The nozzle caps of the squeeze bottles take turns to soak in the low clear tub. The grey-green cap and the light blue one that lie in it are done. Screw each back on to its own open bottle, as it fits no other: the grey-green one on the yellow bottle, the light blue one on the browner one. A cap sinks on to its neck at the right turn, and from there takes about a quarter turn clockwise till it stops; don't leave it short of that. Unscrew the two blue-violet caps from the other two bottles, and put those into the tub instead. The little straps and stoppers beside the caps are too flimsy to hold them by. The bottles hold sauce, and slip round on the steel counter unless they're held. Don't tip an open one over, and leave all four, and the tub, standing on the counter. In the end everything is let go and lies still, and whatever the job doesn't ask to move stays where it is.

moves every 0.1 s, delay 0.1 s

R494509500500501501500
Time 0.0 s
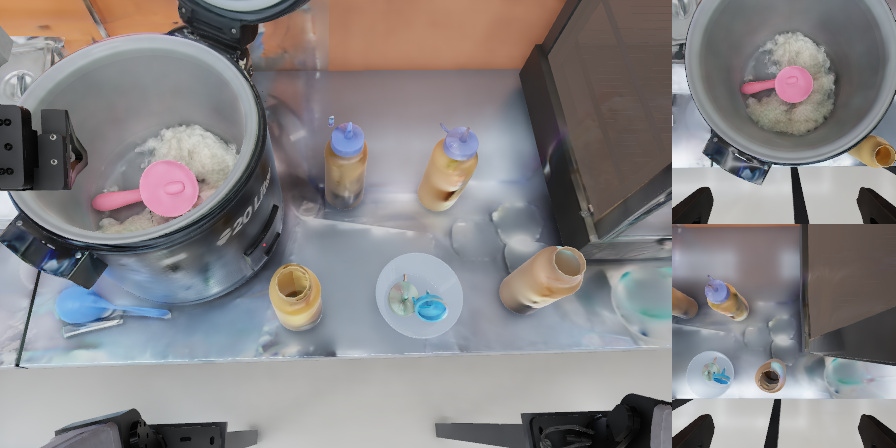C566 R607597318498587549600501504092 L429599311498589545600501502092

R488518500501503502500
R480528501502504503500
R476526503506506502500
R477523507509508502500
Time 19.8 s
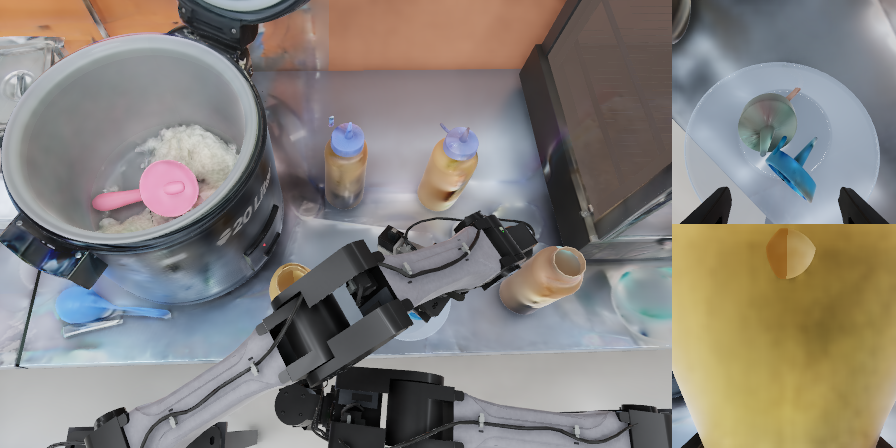C566 R489706301486506599599500515074 L540696305477597511562506578069

L496500497
L497500498
L499500498
hold
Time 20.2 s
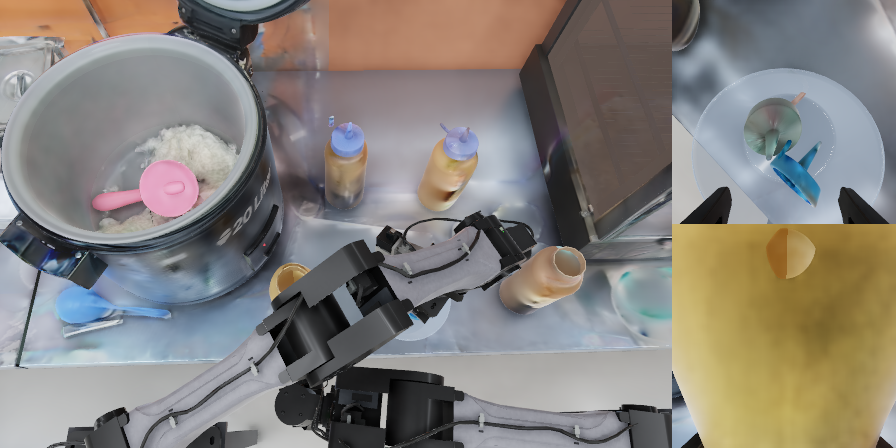C566 R489706301486506599599500515074 L539695305475596511561507579069

hold
hold
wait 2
L497509499
L493517498499500502500
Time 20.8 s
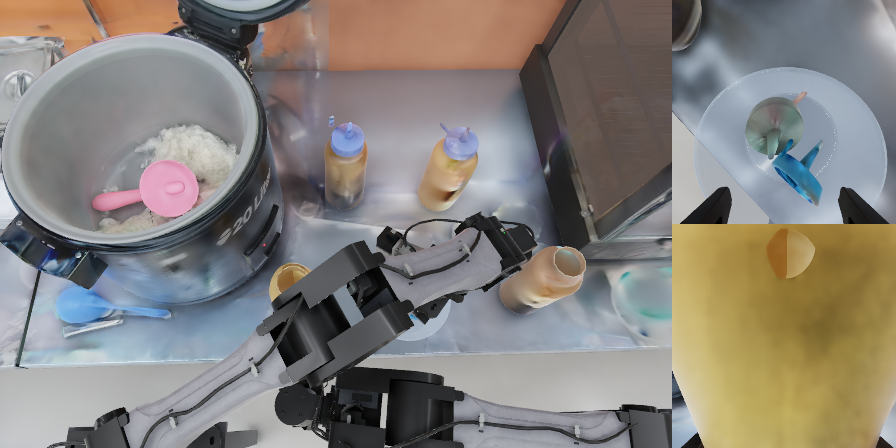C566 R489706301486506599599500515074 L538696304474596511561508579069

L492524498
L496527501500500499500
L498529504
L501530509501501496500
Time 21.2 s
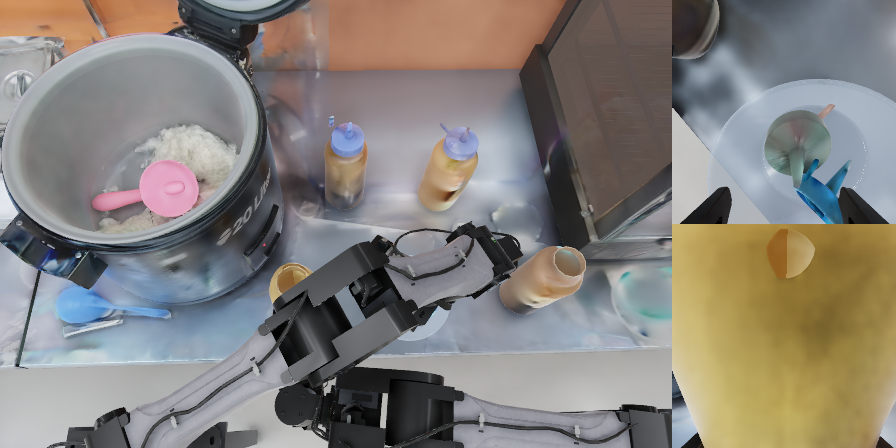C566 R489706301486506599599500515074 L533702301468594508561514578069

L502529512502501495500
L503528512502501495500
L504520512502501495500
L504518514502501495500
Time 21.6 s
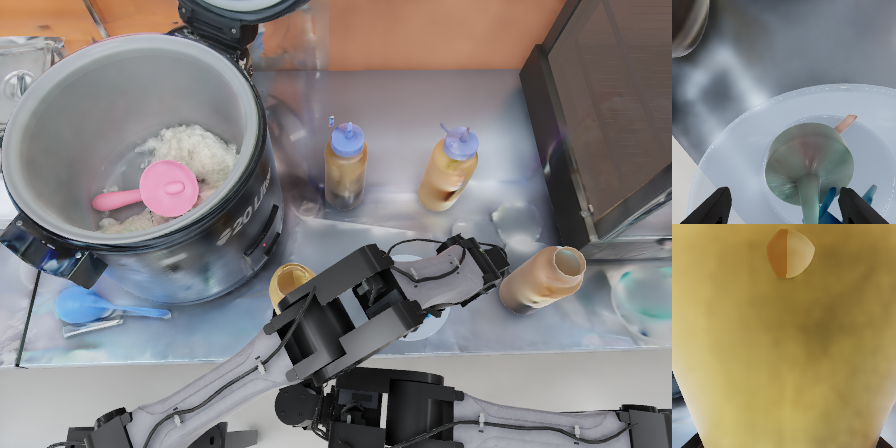C566 R489706301486506599599500515074 L531710301467594507561515578069

L502516514502501495500
L501517513502501496500
L501516511501501496500
L501515510501501497500
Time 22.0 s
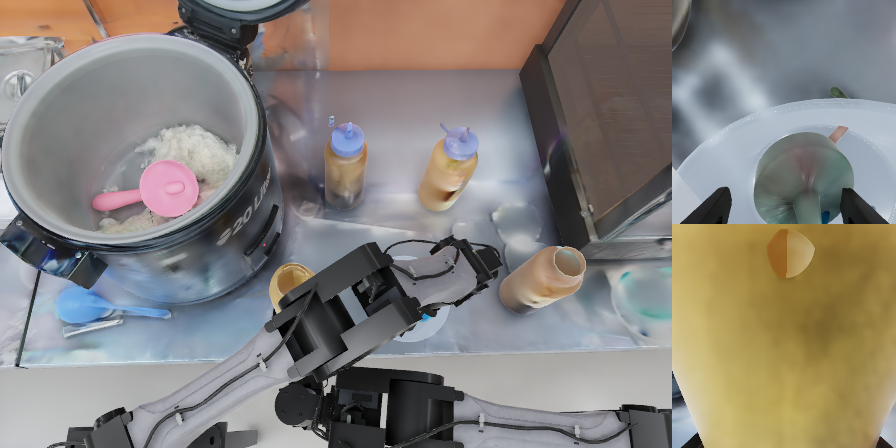C566 R489706301486506599599500515074 L531713302469595508561513578069

L499516508500501497500
L498517507
L499515506
L501513504499501498500
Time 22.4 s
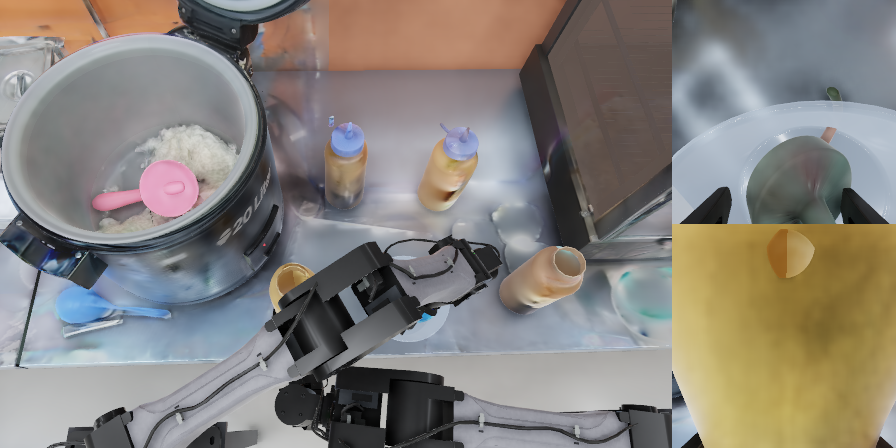C566 R489706301486506599599500515074 L532714303470595510561511579069

L500512503
L499511503
L499511503
L499511503
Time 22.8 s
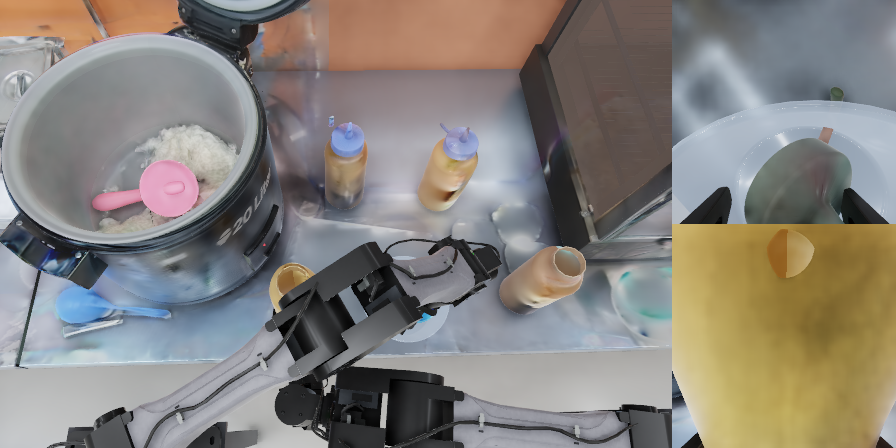C566 R489706301486506599599500515074 L532714303471595510561510579069

L499511503
L499511503
L499510502
L499508502
L505498502
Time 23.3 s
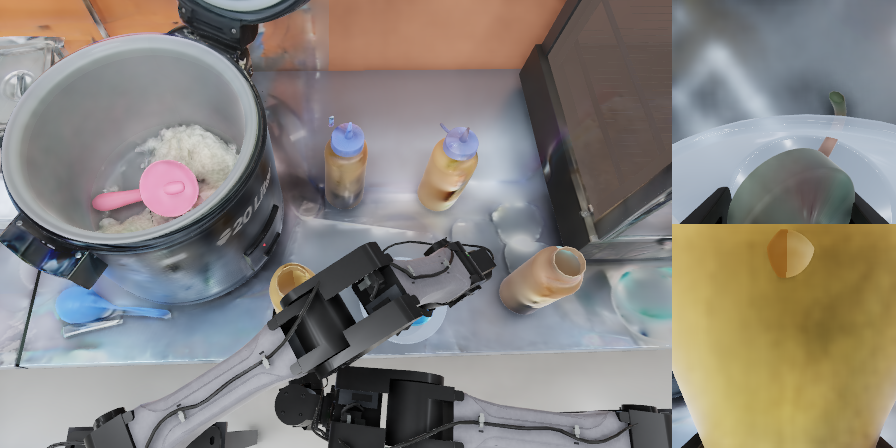C566 R489706301486506599599500515074 L530718303469595509561512578069

L506497502500500497500
L506497502500500497500
L506497502500500497500
L506497502500500497500
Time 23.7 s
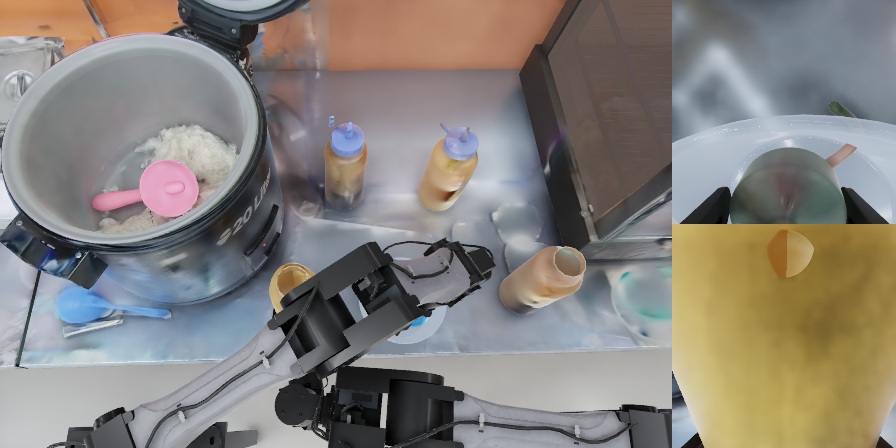C566 R489706301486506599599500515074 L530718303469595509562512578069

L506497502500500497500
L506497502500500497500
L505496502499499494500
L505495502498499490500
L505495502497498486500
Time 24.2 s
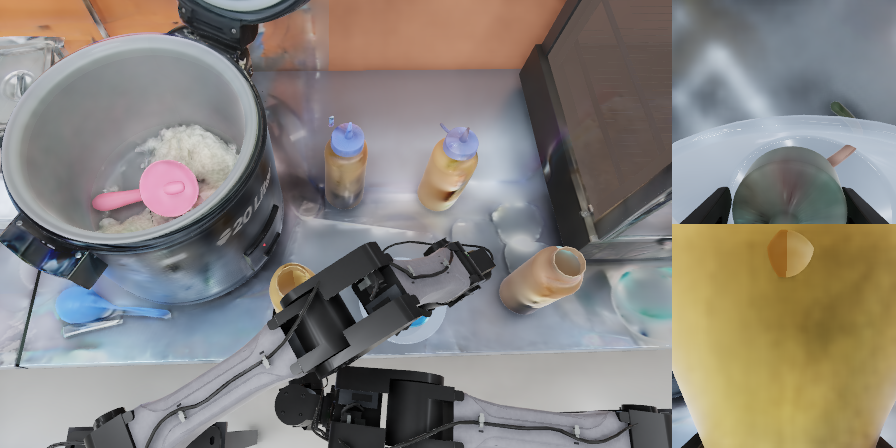C566 R489706301486506599599500515074 L530718303470595509562512578069

L505494502495497484500
L508493503495497482500
L510492503496497482500
L512491504496497481500
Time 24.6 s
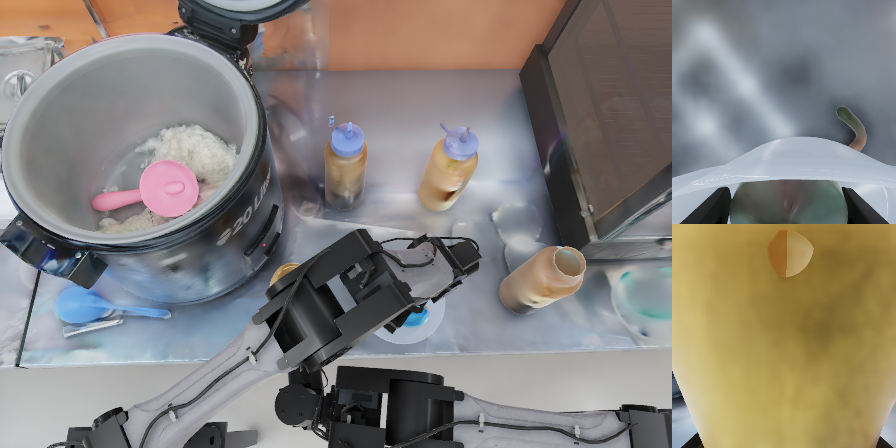C566 R489706301486506599599500515074 L530718303482598505561507579069

L513490505497498481500
L513489505498498484500
L513487506499498486500
L511489504500499490500
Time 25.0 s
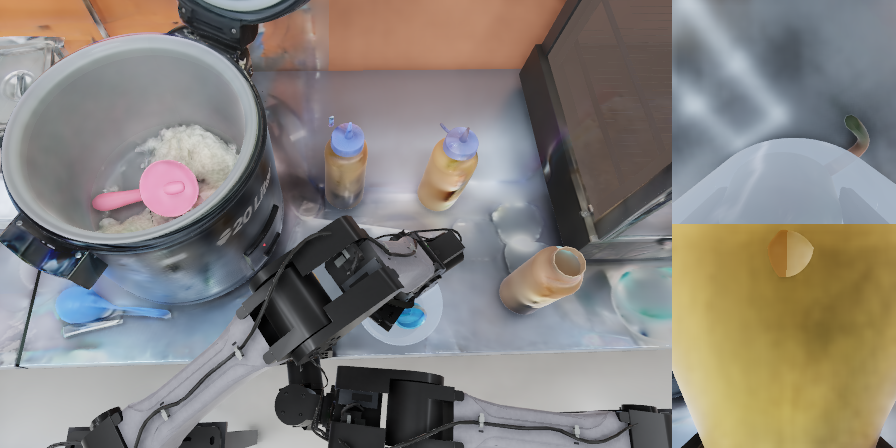C566 R489706301486506599599500515074 L530719304494600501559503581069

L509491503500500493500
L506493501500500495500
L504495500500500497500
L503497499
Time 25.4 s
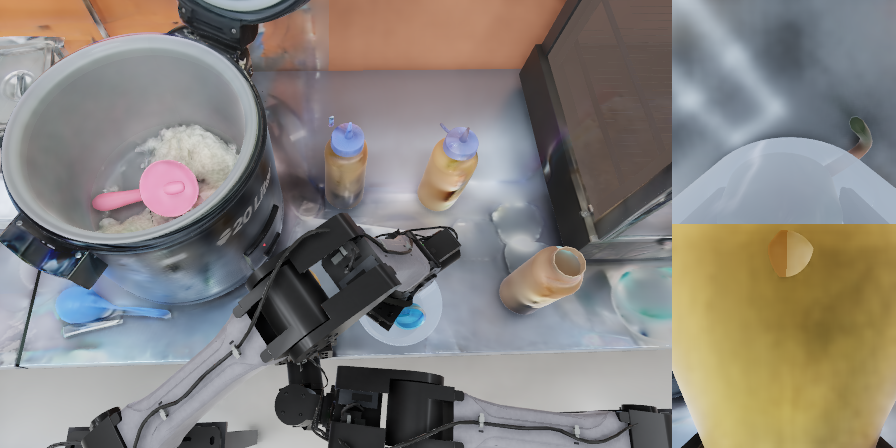C566 R489706301486506599599500515074 L530719304497600500559501581069

L503497499
L503497499
L503496499
L503496499
L503496499
L503496499
L503496499
L503496499
L503496499500500498460
L503496499500500498460
L501496498499500498460
L501496498499500498460
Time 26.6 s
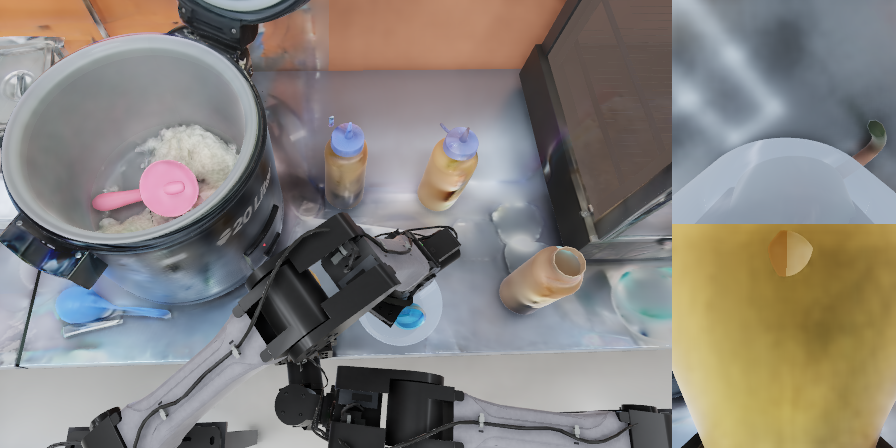C566 R489706301486506599599500515074 L531719304498600501559500581056

L501496497499500499460
L501496497
L501496497
L501496498
L501496498
L501496497
L501496497
L501496498
L501496498
L501490498
L500484498
L499478499
L498471499
L500460501
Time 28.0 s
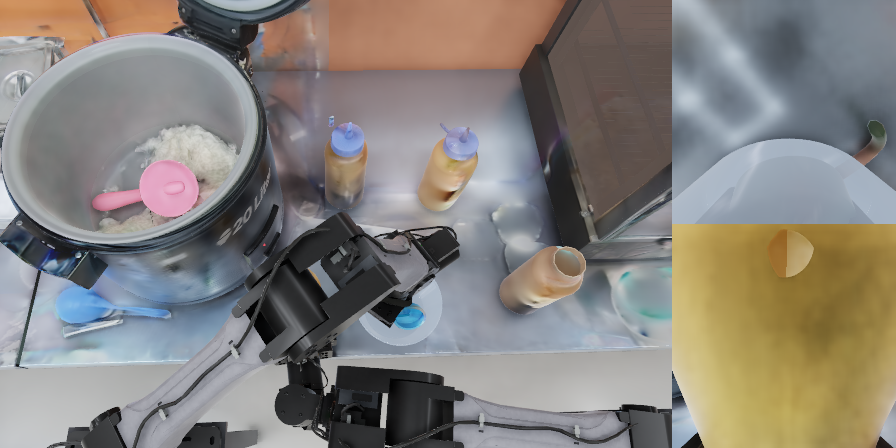C566 R489706301485506599599500515074 L530719304498600500559501581056

L503448503
L508430506501500496490
L511415509502500494490
L511428508502500494490
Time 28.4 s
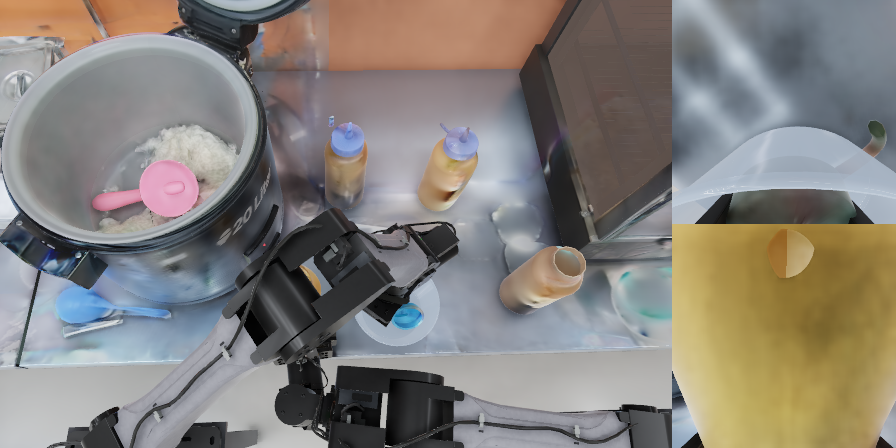C566 R489706301485506599599500515074 L528712303496600499559504581056

L509427506502500495490
L507427504501501496490
L503421502501504496490
L507429505502504495490
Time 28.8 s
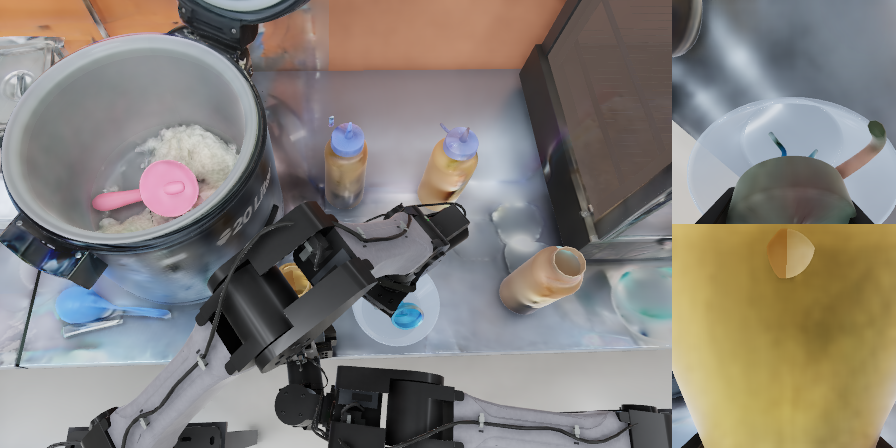C566 R489706301485506599599500515074 L528698304496600498559504580056

L503428504502506494490
L490432502501513496490
L477431498499520498490
L467428498500525498490
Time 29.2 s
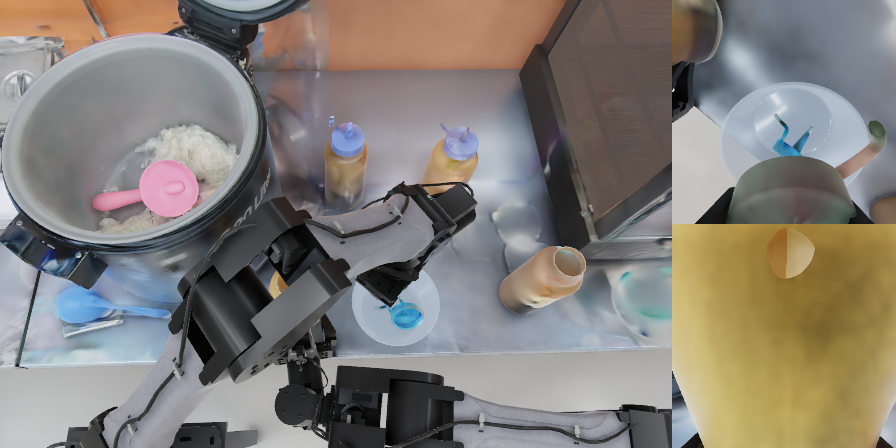C566 R489706301485506599599500515074 L526685305497600499566503575056

L461428496499528498490
L458431494500529498490
L458434493500530498490
L457437490500530498490
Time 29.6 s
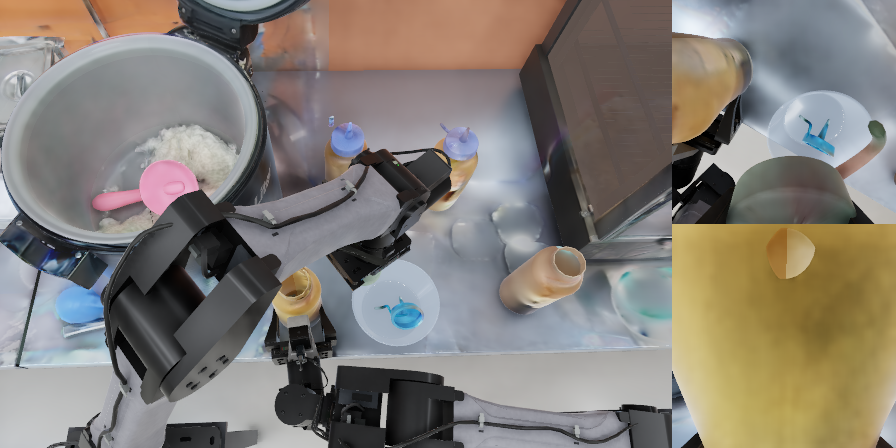C566 R489706301485506599599500515074 L514669306497600498582504557056

L457439489501530498490
L457441487501530497490
L457443487502530496490
L460449490504528495490
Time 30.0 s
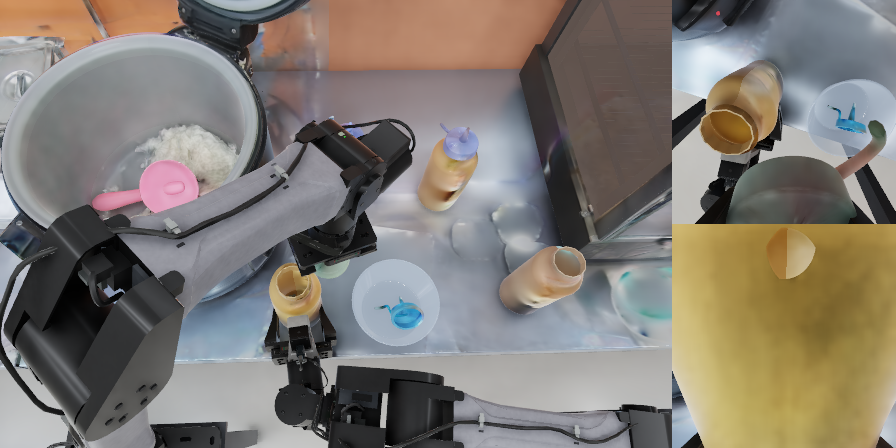C566 R489706301485506599599500515074 L501655304497600497594504534056

L464456492506527494490
L477476494506519495490
L489492495505513495490
L498501497505507496490
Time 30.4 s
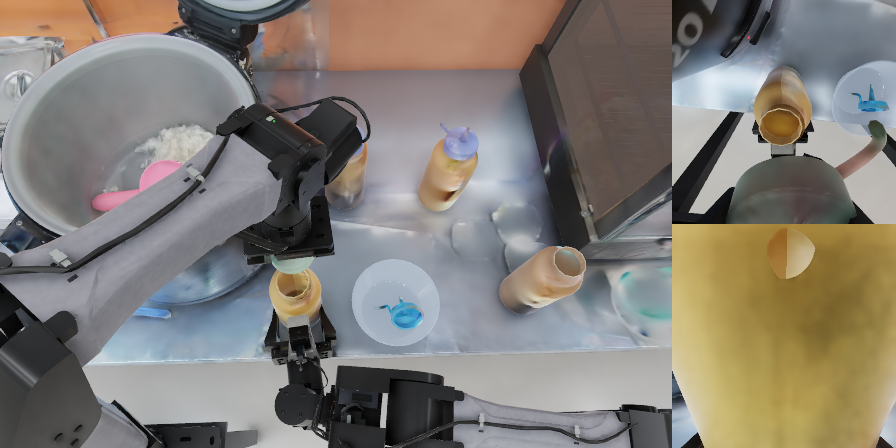C566 R489706301485506599599500515074 L489648302498600499599502513056

L504498504506504494490
L508494508507502493490
L509492508507501493490
L507494506506501494490
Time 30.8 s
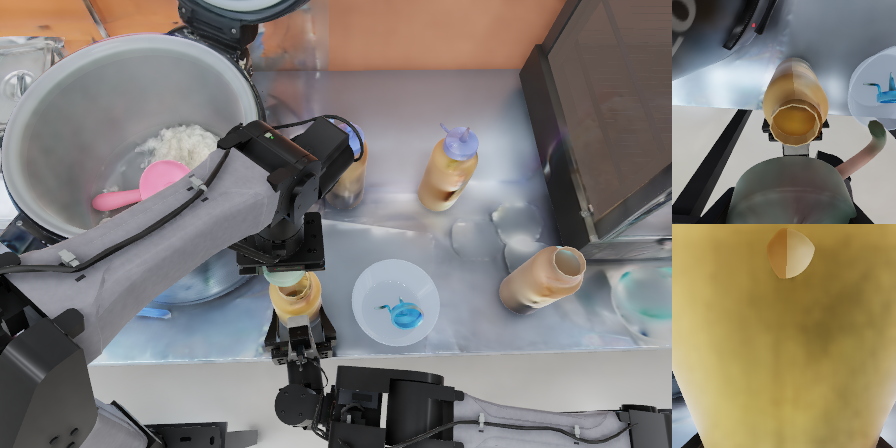C566 R489706301485506599599500515074 L487652300496600496600504509056

L507495505505500495490
L507495505504500496490
L507496505504500496490
L507497504503500496490
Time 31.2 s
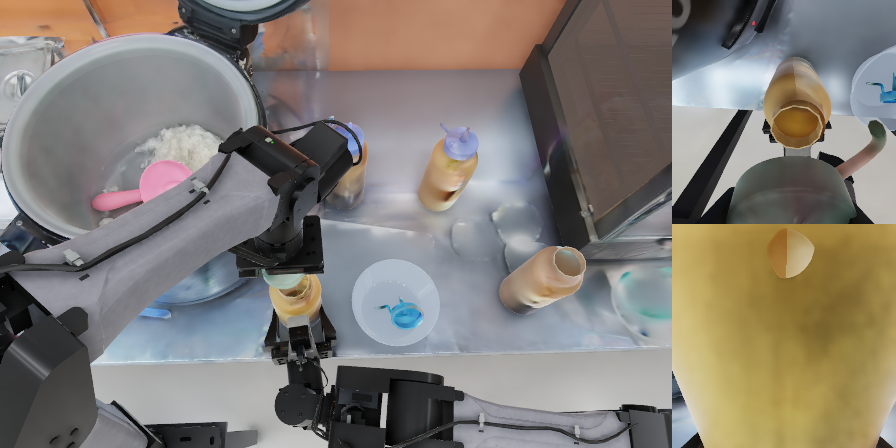C566 R489706301485506599599500515074 L487654300496600496600504508056

L507496504503500496490
L508495505504500496490
L508493505505500495490
L508493505505500495490
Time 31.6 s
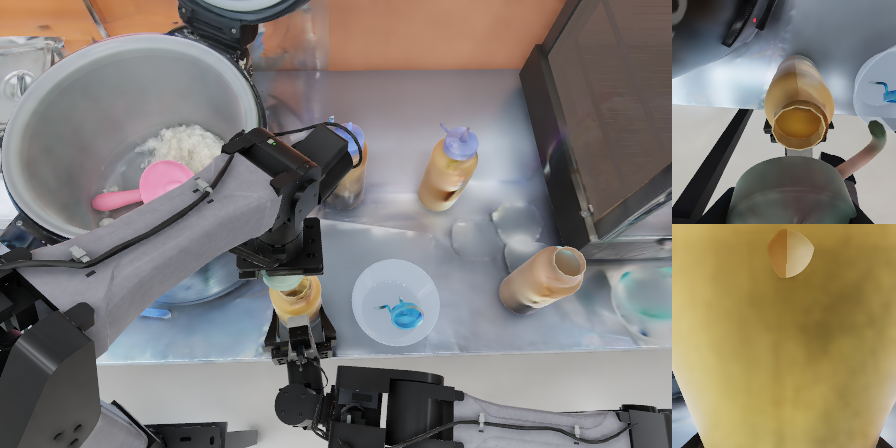C566 R489706301485506599599500515074 L487655299495600495600505508056

L508492505505500495490
L508491506505500495490
L508491506504500496490
L506491504504500496490
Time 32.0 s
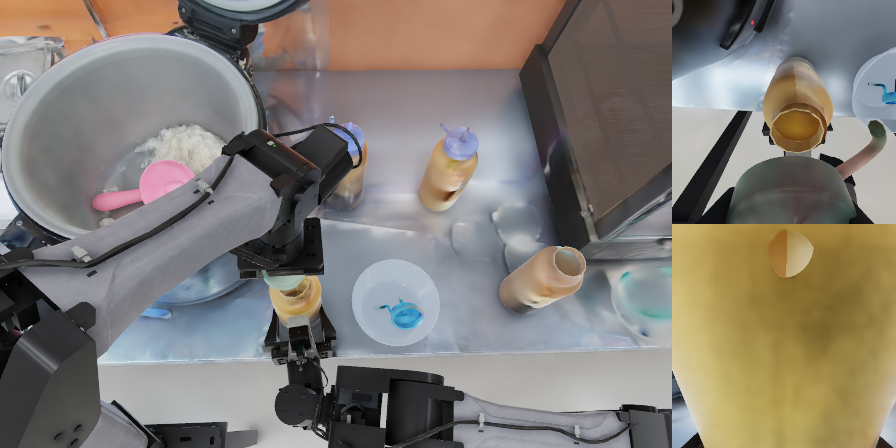C566 R489706301485506599599500515074 L487655300496600496600504508056

L505491503503500497490
L504491503503500497490
L503493502
L502495502
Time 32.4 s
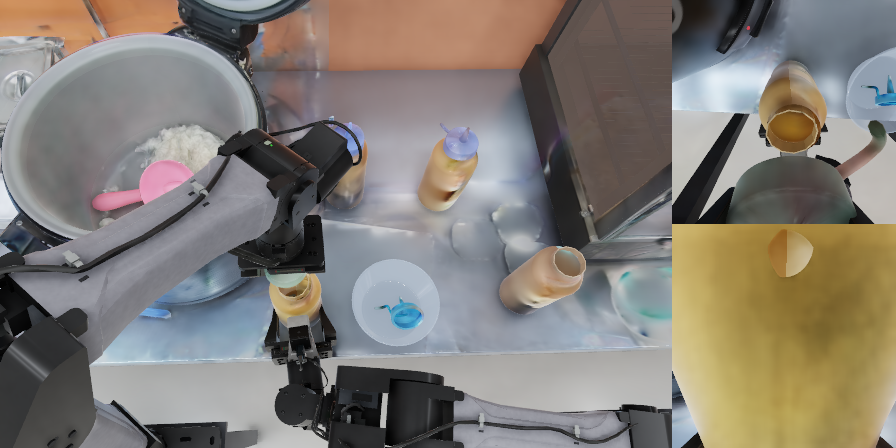C566 R489706301485506599599500515074 L488654300498600498600502508056

L502497502
L501498502
L501498502
hold
hold
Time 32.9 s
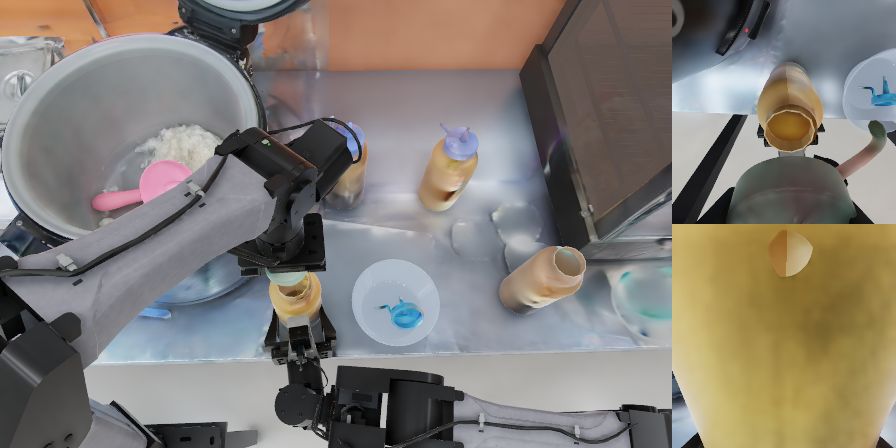C566 R489706301485506599599500515074 L488653301499600499600501508056

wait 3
L499505498501500499490
L499509496503500498490
L498515494505500496490
L496519492505499497490
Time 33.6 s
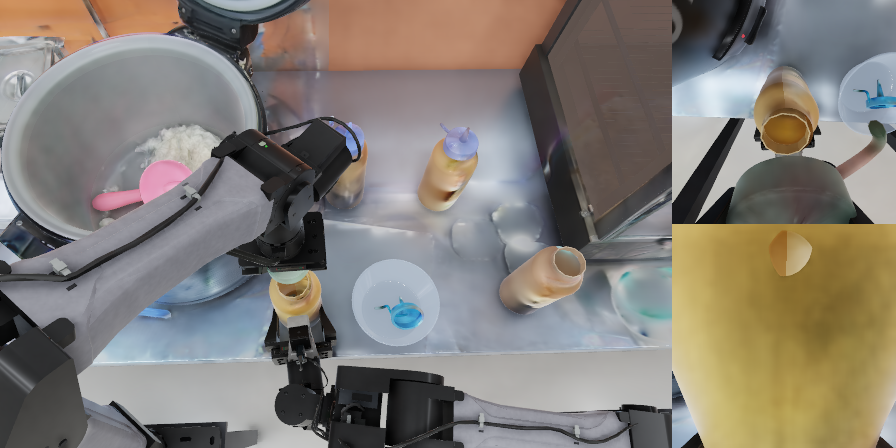C566 R489706301485506599599500515074 L488653301501600501600499508056

L498521493505500496490
L502521496506500495490
L503520497507499495490
L504520497508499494490
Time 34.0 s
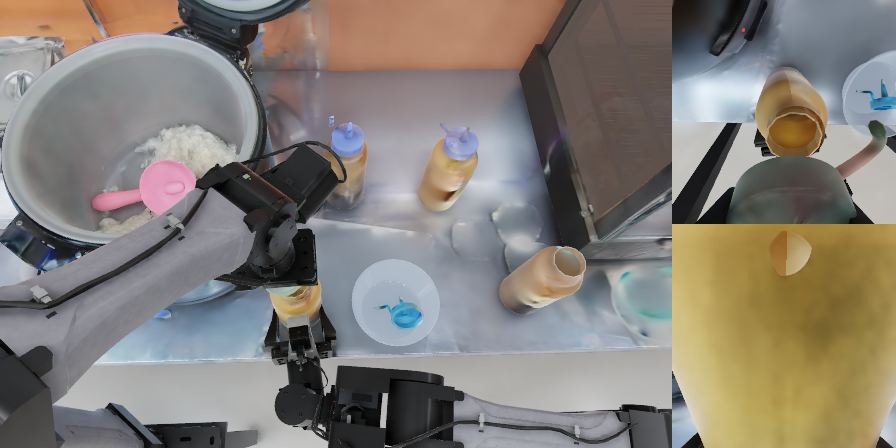C566 R489706301485506599599500515074 L486658298504600506600495508056

L504520498508499494490
L504521498508499494490
L503524500506499496490
L503527500504499498490
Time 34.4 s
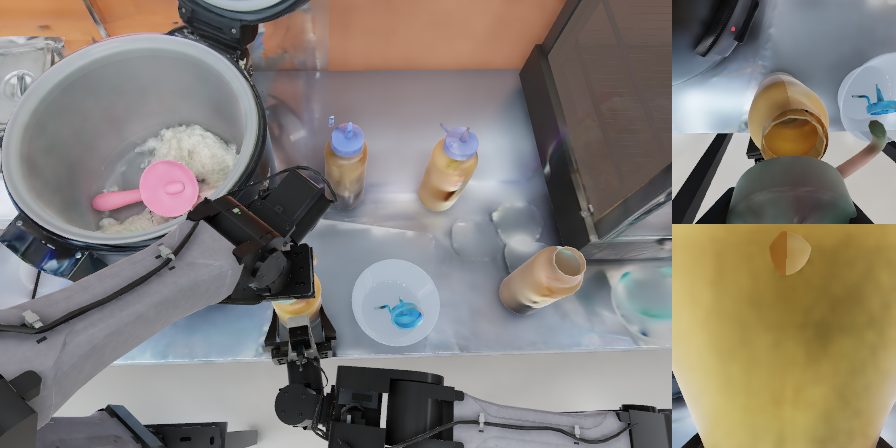C566 R489706301485506599599500515074 L487664297510599512599489507056

L502527501
L501529500
L499526499
L500525500498499503490
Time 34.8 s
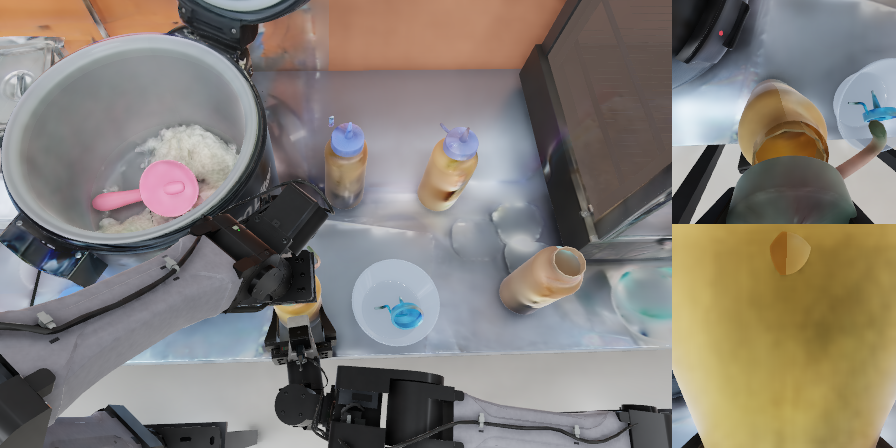C566 R489706301485506599599500515074 L488668297513598516599486506056

L502522502498499503490
L503519503498499503490
L505514506
L503512505499499503490
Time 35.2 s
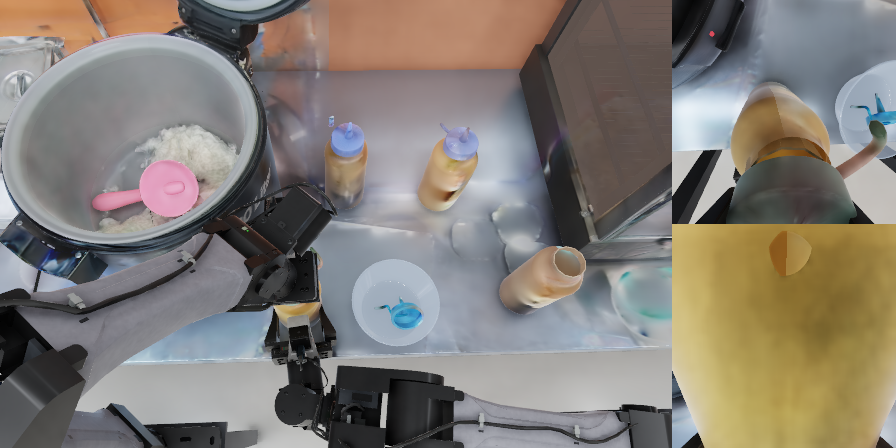C566 R489706301485506599599500515074 L489671299513598515599486506056

L501512502497499504490
L501511500495499505490
L499511499492499507490
L498511497489499509490
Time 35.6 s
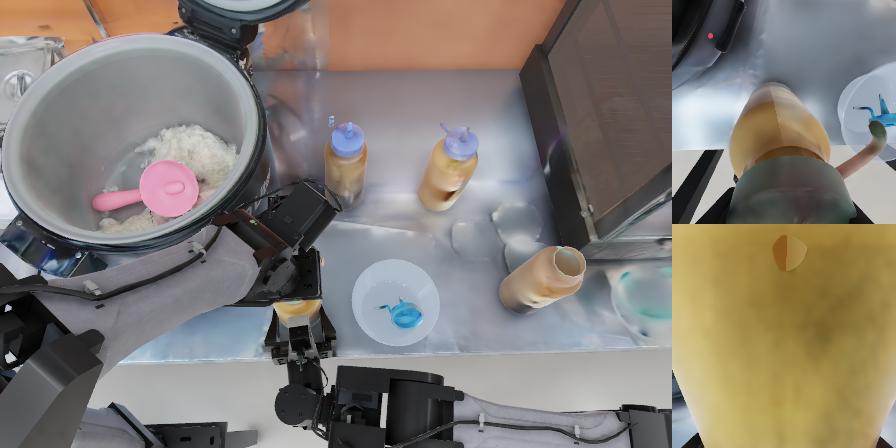C566 R489706301485506599599500515074 L489672299510599513599489507056

L498510497488499510490
L498509497488499510490
L498509498491499507490
L497509499494499505490
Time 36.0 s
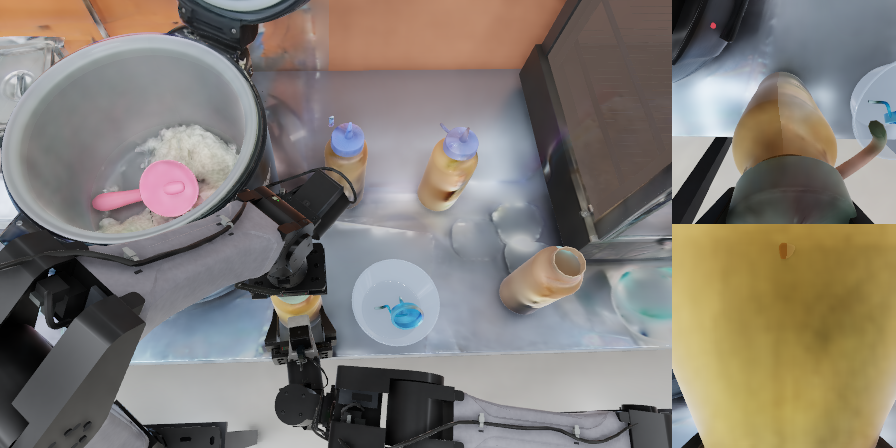C566 R489706301486506599599500514074 L489673299502600503600498507056

L497509499496499503490
L499509500497499502490
L500509500498499502490
L500508500
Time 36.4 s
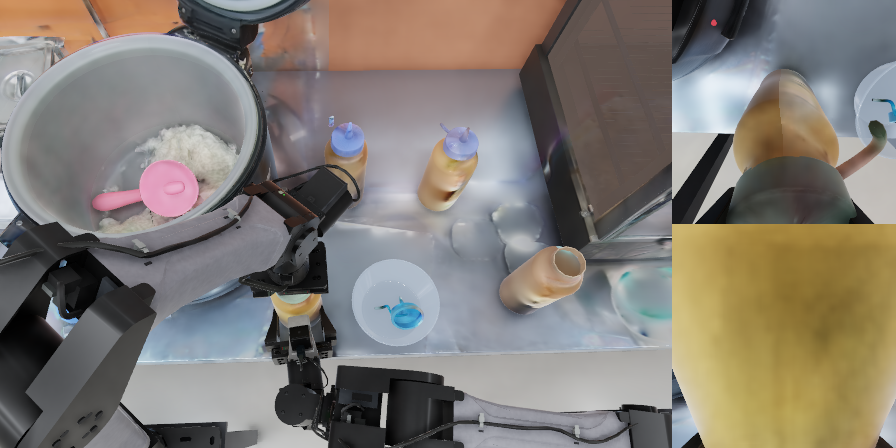C566 R489706301486506599599500514074 L489673299500600501600499508056

L500508500
L499509500
L499508500
L498508498
L498508498
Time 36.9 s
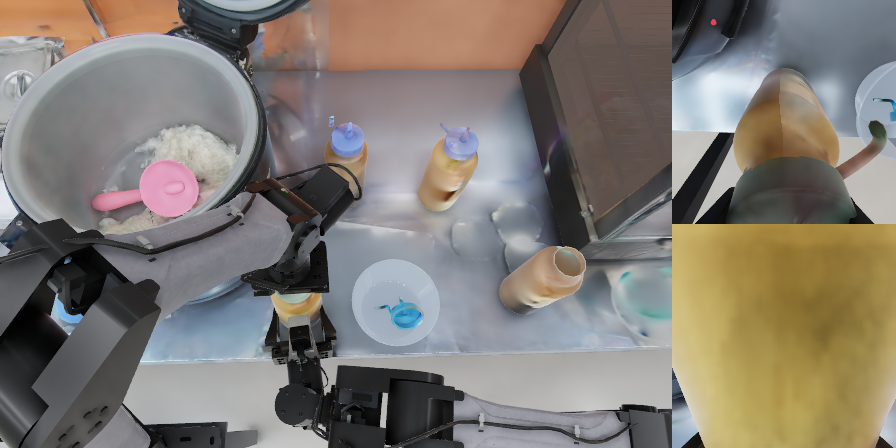C566 R489706301486506599599501514074 L489673300500600500600500508056

L498508498
L498508498
L498505498498500501515
L498502498498500501515
L498498499499500501513
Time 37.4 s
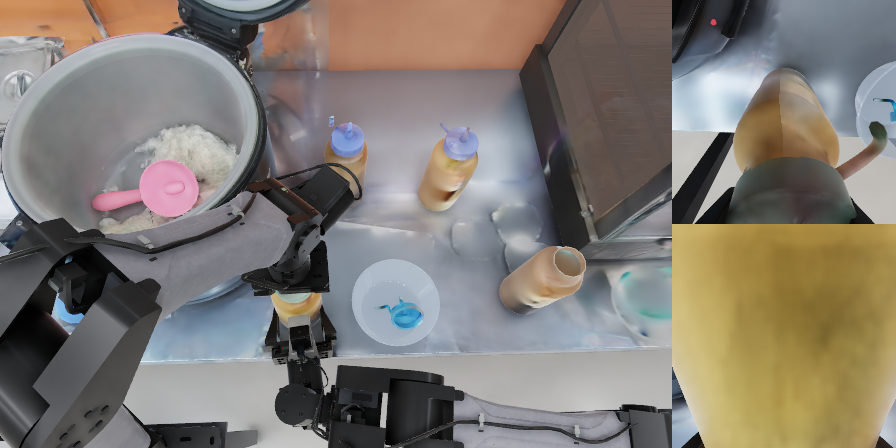C566 R489706301486506599599500515074 L490673300500600500600500508063

L498493501
L497494499
L496496497
L495497496
